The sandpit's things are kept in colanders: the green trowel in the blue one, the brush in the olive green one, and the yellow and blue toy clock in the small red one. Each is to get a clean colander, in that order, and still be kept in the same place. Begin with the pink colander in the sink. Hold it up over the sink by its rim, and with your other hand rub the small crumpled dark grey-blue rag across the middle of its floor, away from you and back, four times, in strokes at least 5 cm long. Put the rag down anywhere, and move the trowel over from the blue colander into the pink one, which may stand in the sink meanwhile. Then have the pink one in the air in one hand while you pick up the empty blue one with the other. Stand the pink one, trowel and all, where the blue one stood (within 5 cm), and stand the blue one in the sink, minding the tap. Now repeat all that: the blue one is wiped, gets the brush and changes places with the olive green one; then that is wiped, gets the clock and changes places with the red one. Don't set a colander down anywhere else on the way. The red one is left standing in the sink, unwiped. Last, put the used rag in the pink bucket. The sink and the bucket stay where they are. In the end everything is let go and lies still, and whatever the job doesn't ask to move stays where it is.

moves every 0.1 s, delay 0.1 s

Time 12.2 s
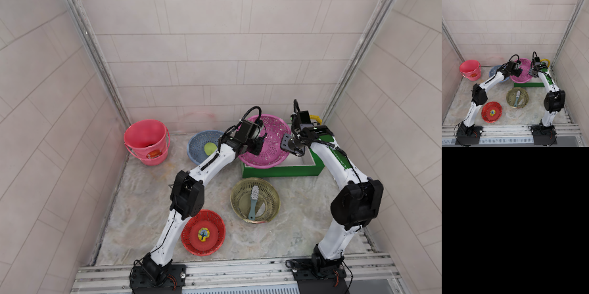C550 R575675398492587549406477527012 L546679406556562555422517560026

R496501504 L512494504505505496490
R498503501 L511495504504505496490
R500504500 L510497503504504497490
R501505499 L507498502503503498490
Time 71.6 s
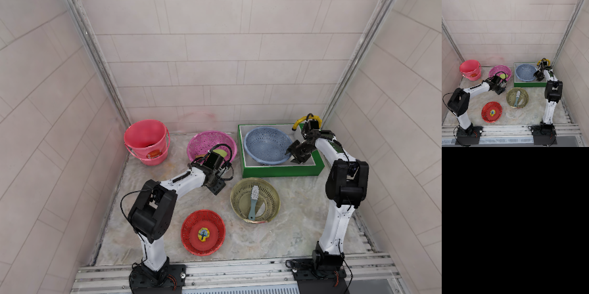C550 R588705407471591529436459565044 L495715372518592535430487570064

R491523512 L509528514501497500500
R493520509 L506524513
R496513506 L504517510
R497508504 L503514506
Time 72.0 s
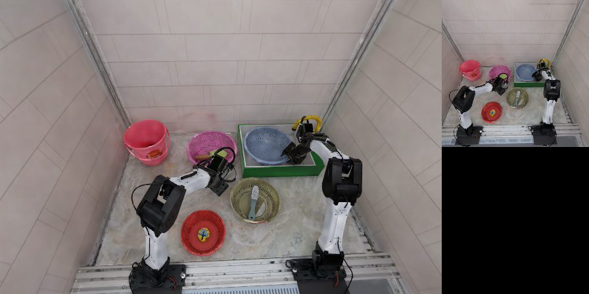C550 R585711410470591529434458562044 L498721375518591536428487569064

R498505503500500501493 L501512504
R498505501500501501493 L501512502
R498505500 L500513501
R498505500 L500513501
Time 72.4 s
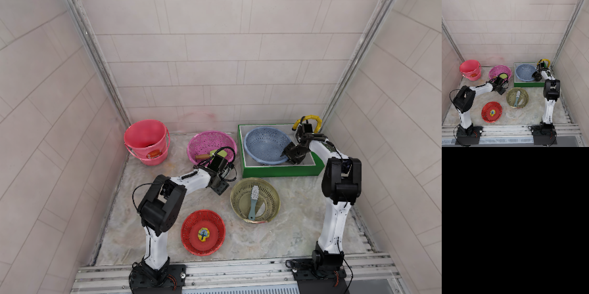C550 R585711411470590531434457562038 L499721376518591538428486568064

R499503500 L500511501
R499502500 L500505501
R500503499499500500489 L501499502501500500492
R501503498499500500489 L502497503501500500492
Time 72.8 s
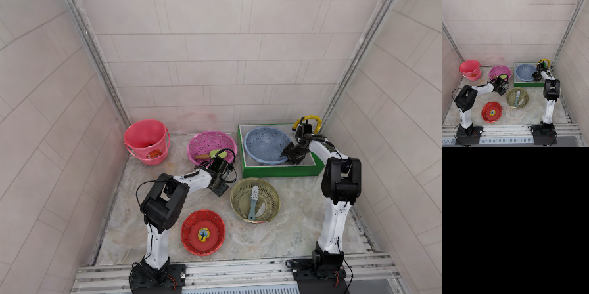C550 R585712411470590531435457562036 L498725376517592536428487568062

R501503498499500500468 L501497502501500500460
R501502498499500500473 L501497502501500500460
R501501499500500500489 L500499500500500500461
R501501499500500500489 L501499500500500500468
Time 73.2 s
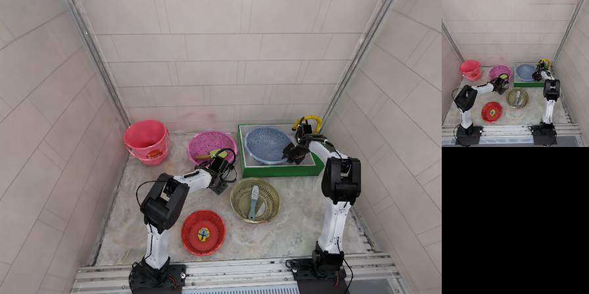C550 R585713411469590530435457563012 L498724376517592537428486568033

R502501499500500500490 L501499500500500500468
R502500498 L500499500500500500469
R502500498
R501500498
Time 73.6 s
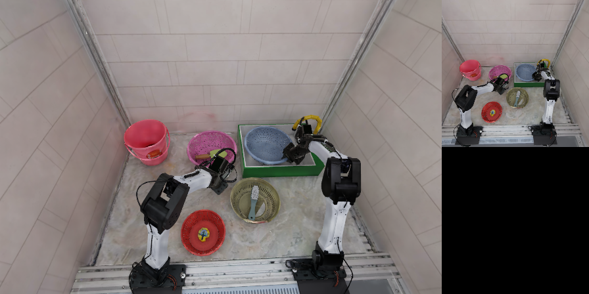C550 R585713411469590531435456562012 L499724376517591537428486568032

R502500498
R502500498
R501500498
R500500498
R500500498
R501500498
R501496498
R501491498
R499482498499503502490 L500495499
R497473499500506504490 L500490499
R488465497501510510490 L499478499501500499490
R480457496503513515490 L499467498502500497490
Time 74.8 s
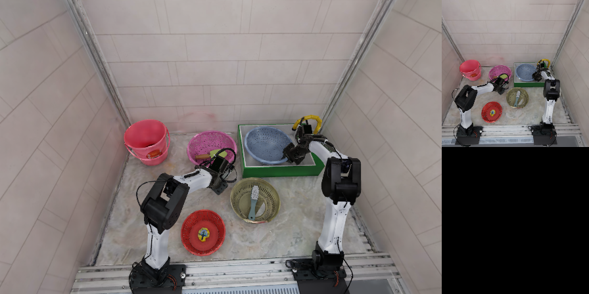C550 R584712410468590530437456565012 L498724376516592536428486568032

R466450490506510516490 L500453495505500493490
R454443490511506515490 L502440493508500489490
R450438492517502507490 L510428494510500485490
R452437494521500500490 L516427493509501483490
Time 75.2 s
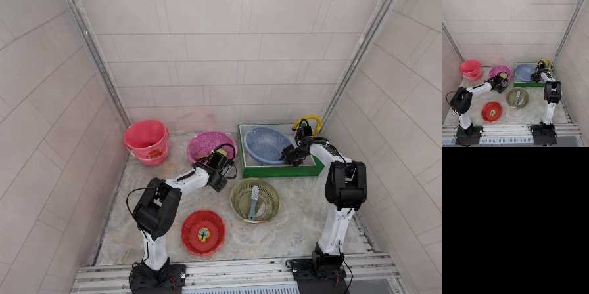C550 R576706402462587530448453572012 L499711376520589541427485567032

R469444494524501491490 L525429495506502483490
R485452495525504484490 L533426501505502482490
R500463493524506480490 L543424507505503481490
R510468495524508479490 L547426509505503481490
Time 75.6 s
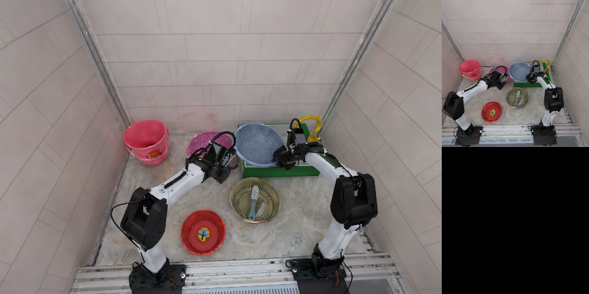C550 R564696393466585540442447562012 L505689378533580549425490566032

R514469499522508481490 L553440515503503482490
R515469500519507483490 L558458522500503484490
R513466507516505487490 L563482530497503487490
R510464510513504491490 L566494534496503488490
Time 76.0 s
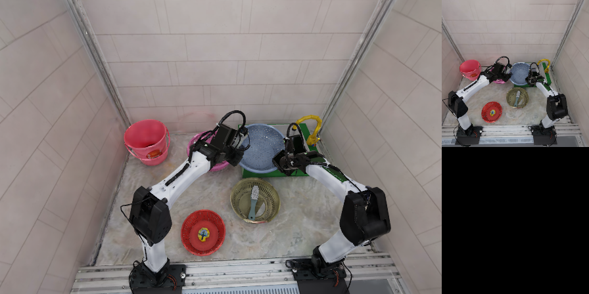C550 R566693388482583552435450557012 L522667386548568556425498567032

R507467511511503495490 L562503533496502489490
R504468511510502497490 L558508532497502489490
R502469511510502498490 L546517526498502491490
R502469511510502498490 L537525523498502493490
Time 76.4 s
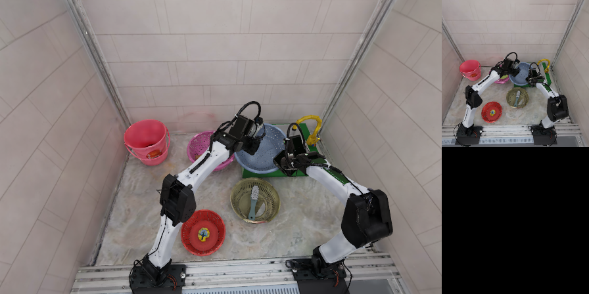C550 R568692388487583554433452557012 L541668400555563554426507567032

R501469511510502498490 L526529517499502496490
R501469511510502499490 L523526515500502496490
R500472511510501500490 L518518512502502496490
R500479509508500501490 L517510511503502495490
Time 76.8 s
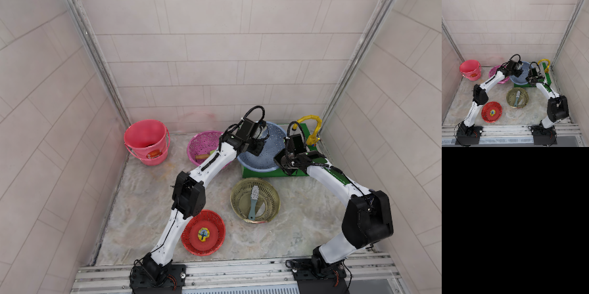C550 R569688389489581557433452556012 L547680405555565552426510566032

R499489506505500501490 L515500507504502494490
R498496505 L513495505504502495490
R498499504 L512494503503502495490
R498500503 L510495502503503496490
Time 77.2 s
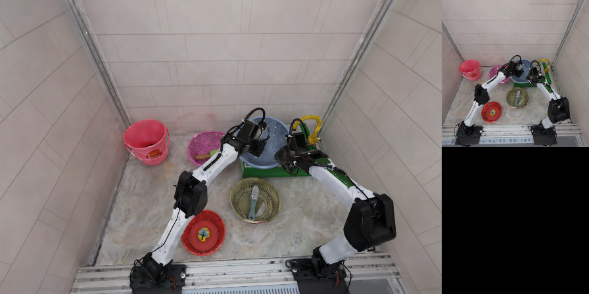C550 R569684390489579561433449554012 L548682407556564552426511566032

R499500502 L510496502503503496490
L510496502503503496490
R499502500 L508498501502502497490
R499502500 L506501500
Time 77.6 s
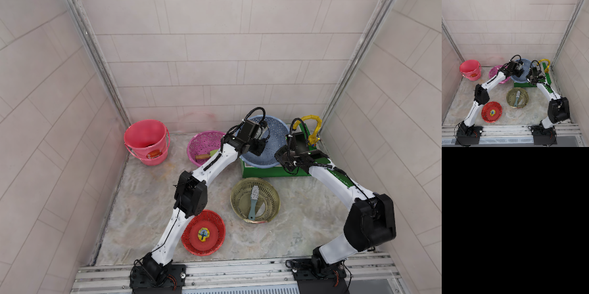C550 R569684391489578562434448553012 L550681407558562553427511567032

R499502500 L503503500
R499502500 L501503500
R499502500 L499502500
R499502500
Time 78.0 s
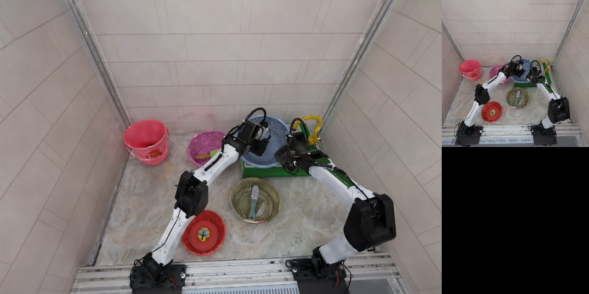C550 R569684391489578562434448553012 L551682407559561553428512568032

R499502500
R499502500
R499502500
R499502500
R499502499
R500502499
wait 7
R500500505 L502513494495502501490
R500498510 L505526488489503501490
R499490520 L508542475484504501490
R500482526 L510556465480505502490
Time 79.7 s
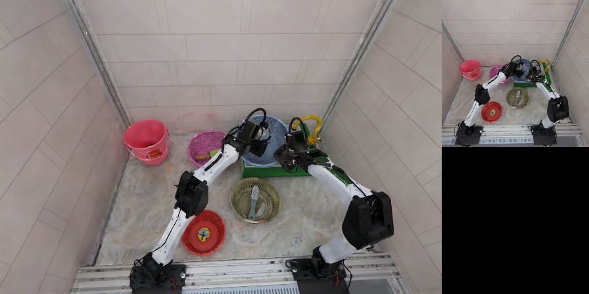C550 R568684393488578562434448553012 L551683406560562550428514568032

R500483514 L509549477488503502490
R500484502 L508530492497502501490
R500476495507502502490 L507510512511500500490
R500474489509502503490 L505497530522497500490
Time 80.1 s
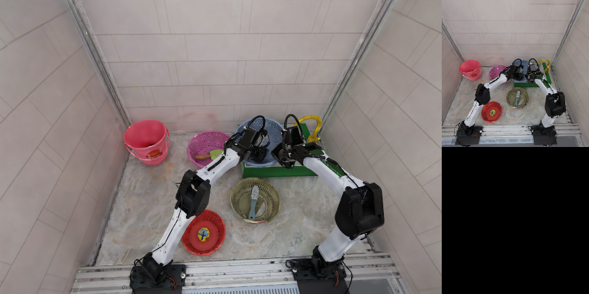C550 R567686394490583555431455556012 L553693403561566545429520567032

R502479481509502503490 L503490545530495500490
R499484474508501503490 L498486556536492501490
R497489478507499503490 L497491552532492501490
R497495484505499502490 L495500545526492502490
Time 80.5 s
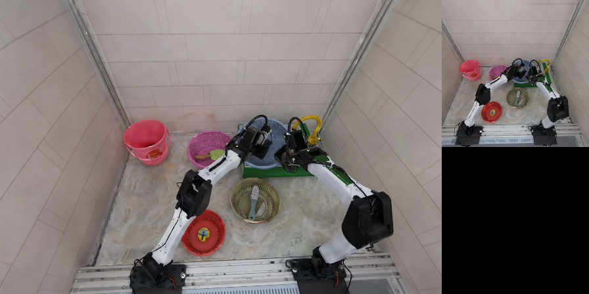C550 R569684389491581558433452557012 L556686413562550561428504569032

R498496497505499502490 L493512525511494503490
R498494506505499502490 L493517507500497504490
R498488517506499502490 L495522483486501504490
R498486526506499502490 L496529465475504505490
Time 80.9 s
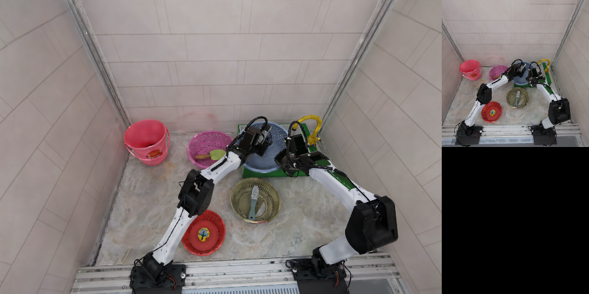C550 R569686386491581557433452557012 L555686419559542569425495567032

R498481535506499502490 L496535449466507505490
R497474538507499502490 L496533438461508505490
R498469532508499502490 L497524442465508504490
R498468525509499502490 L499521447470507503490
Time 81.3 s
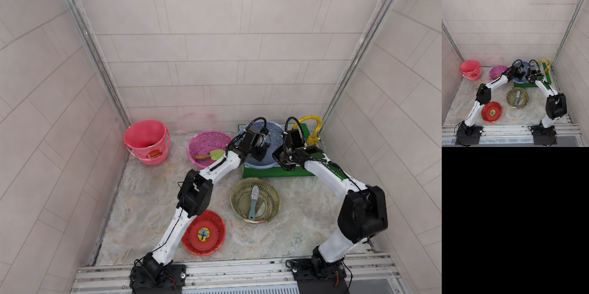C550 R568687393491583555432454558012 L554693410560559555428510568032

R497470513509499502490 L500515467482505503490
R497472507509500503490 L500510483492503503490
R497473500511501504490 L500501505507500502490
R499475492511501504490 L500492524518497501490
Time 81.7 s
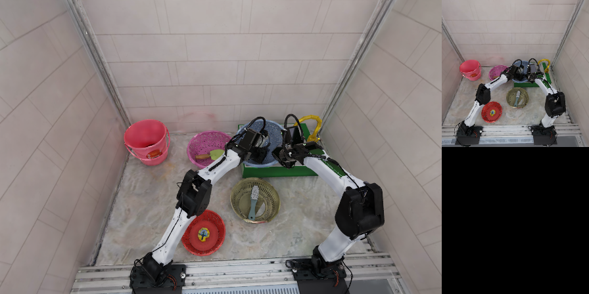C550 R568686393491584553431456557012 L554695405561564546429519568032

R500479484511502504490 L499485540528495501490
R498483477509500503490 L496480553535492501490
R497488481508500503490 L496484550532492501490
R497495485506499502490 L496493544526492501490
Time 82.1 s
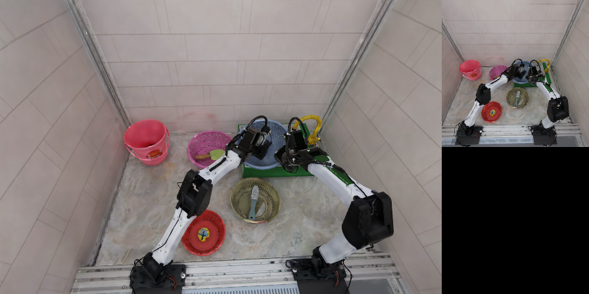C550 R569684388491581558433452556012 L555687413561550561428504569032

R499498497504500502490 L495508524512495502490
R499496505504500501490 L495514506501498503490
R499490517505499502490 L496519482487502503490
R499487526505499502490 L497526464476504504490
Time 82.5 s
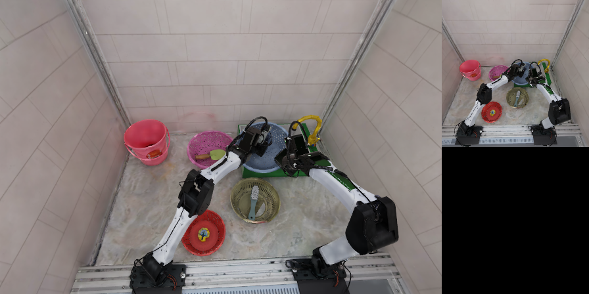C550 R569686386490581558433452556012 L555687419559542569425495566032

R498482534505499501490 L497533448466507505490
R498475537507499501490 L497532438461509505490
R498470531508499502490 L497525442465508504490
R498468526509499502490 L499521447470507503490
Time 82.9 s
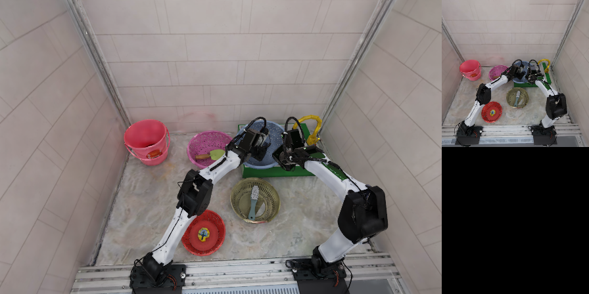C550 R568687393491583555432454557012 L554693410560559555428510568032

R498470514509499502490 L500515466482504503490
R497471507509500503490 L500510483493502503490
R497473500511501504490 L501501505507500502490
R498475492511501504490 L500492523518497502490
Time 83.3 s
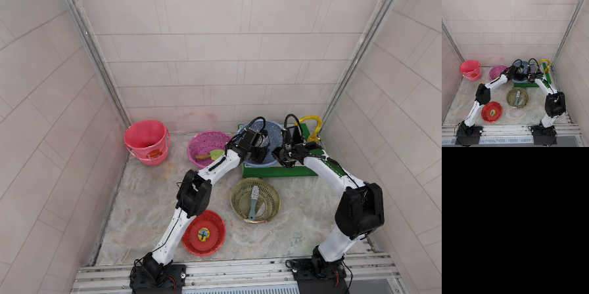C550 R568686394491584553431456557012 L554695405561564547429519567032

R500479483511502504490 L500485540528495501490
R499484476509501503490 L497481553535492501490
R497489480507500503490 L496485550531492501490
R498496486505499502490 L496495543526493501490
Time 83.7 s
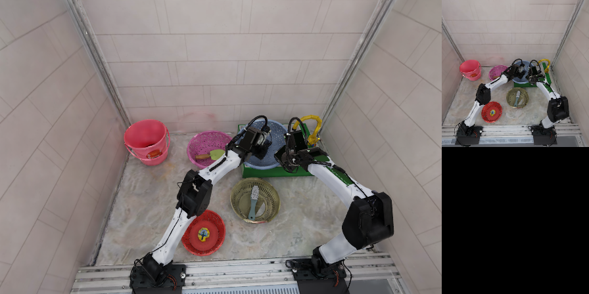C550 R569684388490581558433452556012 L555687413561550562427504568032

R499498498504500502490 L495508523511496502490
R499496505504499501490 L495513506501498503490
R499490516505499501490 L496519482487502503490
R499488526505499501490 L497526464476504504490
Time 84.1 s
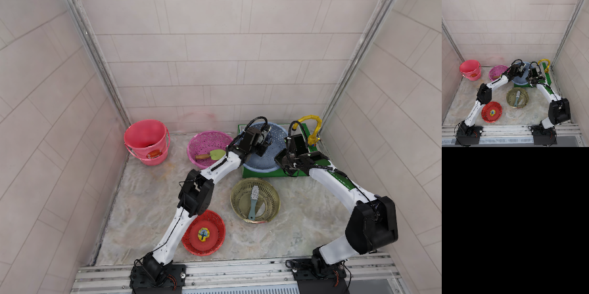C550 R569686386490581558433452556012 L555687419559543569425495566032

R499483534506499501490 L497533448466507505490
R498475537507499502490 L497532438461509505490
R499470531508499502490 L498525441465508504490
R498468526508499502490 L500521447470507503490
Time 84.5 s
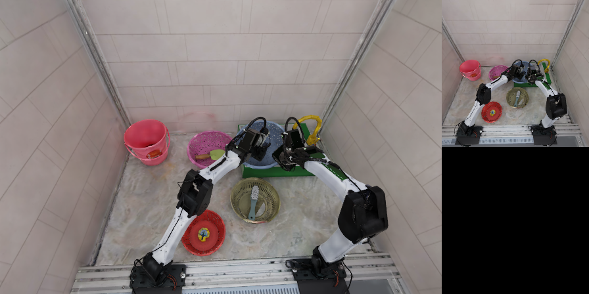C550 R568687393491583555432454557012 L554693410560559555428510568032

R497470514509499502490 L500514466482504503490
R497471507509500503490 L500509483493503502490
R497473500511501504490 L500500504507500502490
R498475492511502504490 L500492523518498501490
